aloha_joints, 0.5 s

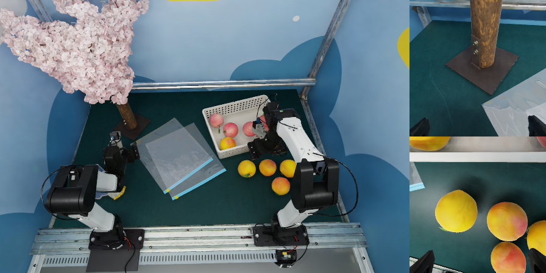R joints 5 89 74 -72 -8 -11, 277 -258 136, 3 13 -99, 28 -95 -11, 90. L joints 0 89 18 49 -7 -2, 374 326 76, 92 12 -38, 13 -99 -1, 91. Camera -194 -35 966, 56 0 -83, -2 -100 -2
[0.002, 1.559, 0.311, 0.860, -0.123, -0.038, 1.00, 0.088, 1.554, 1.285, -1.252, -0.137, -0.190, 0.99]

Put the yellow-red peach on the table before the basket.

[0.002, 1.559, 0.311, 0.860, -0.123, -0.038, 1.00, 0.344, 2.112, 1.954, -1.407, -0.094, 0.103, 1.00]
